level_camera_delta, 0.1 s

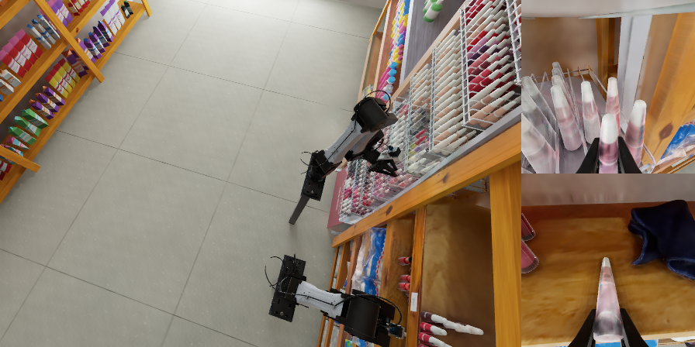R 433 1003 -149, 85 42 -32, -35 0 -94, 22. L 545 942 403, 77 16 -61, -62 -1 -78, 17. Camera 1019, 0 92 39, 100 0 0

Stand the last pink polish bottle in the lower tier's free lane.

R498490501499500498478 L501504503501498502483
